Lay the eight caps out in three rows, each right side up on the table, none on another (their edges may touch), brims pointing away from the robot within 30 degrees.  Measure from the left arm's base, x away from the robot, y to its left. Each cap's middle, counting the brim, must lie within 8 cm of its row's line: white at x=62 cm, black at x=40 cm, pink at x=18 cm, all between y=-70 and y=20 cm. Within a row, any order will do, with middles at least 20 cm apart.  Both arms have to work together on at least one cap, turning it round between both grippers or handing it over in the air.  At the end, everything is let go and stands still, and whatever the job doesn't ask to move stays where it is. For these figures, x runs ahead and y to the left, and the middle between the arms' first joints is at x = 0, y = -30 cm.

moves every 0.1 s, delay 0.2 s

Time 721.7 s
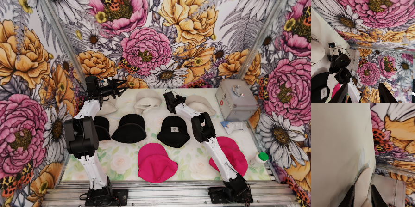C550 R551713442563536569522407528027 L452651415582510557505401511048

R500493501
R500493501
R500493501
R500493501
R500493501
R500493501
R500494501
R501496501
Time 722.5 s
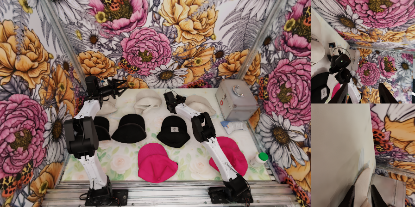C550 R551712442563536569522407529027 L452651415582510557505401511048

hold
hold
hold
R494493493
R487486485
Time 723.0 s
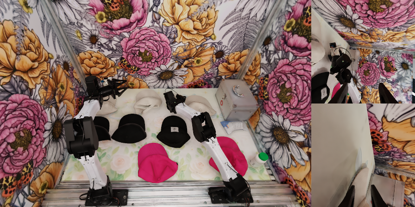C550 R550711442562536569522407529027 L452651415582510557505401511048

R481471478
R477459474
R478448474
R483444474
R487442476
R489441475499503499500
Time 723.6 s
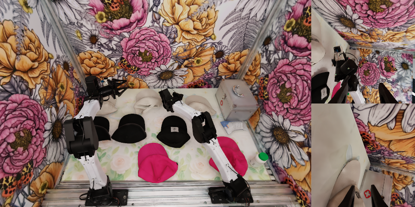C550 R542697436560536571522407528027 L452651415582510557505401511048

R495462479498503498500
R500490484496503496500
R505526489491503493500
R505534494491502493500
R503530498494502495500
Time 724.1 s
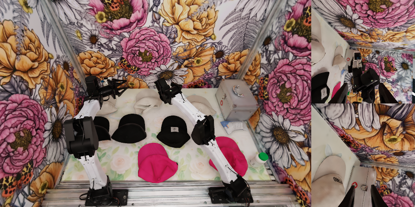C550 R537671430559534573526406522027 L452651415582510557505401511048

R502528499495502496500
R501519501498502498500
R501514501
R501508500
R501500500
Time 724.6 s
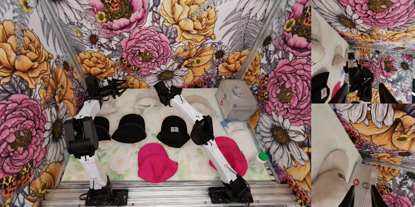C550 R538678429562535570522406528027 L452651415582510557505401511048

hold
R500496501
R500496501
R500496501
R500496500
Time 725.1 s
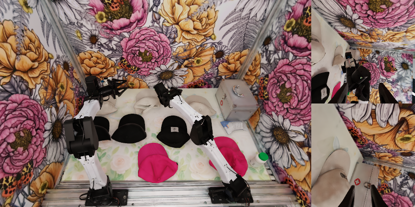C550 R538680429563535569521407528027 L452651415582510557505401511048

R500497500
R500497500
R500495500
R500494500
R500494500
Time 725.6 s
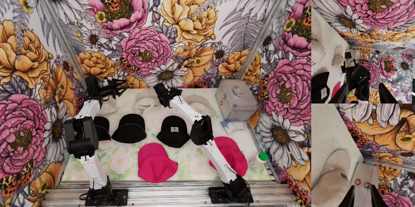C550 R538681429563535569521406528027 L452651415582510557505401511048

R500494500
R500495500
R500494500
R500495500
R500495500
R500497500
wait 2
R500502499
R500503499
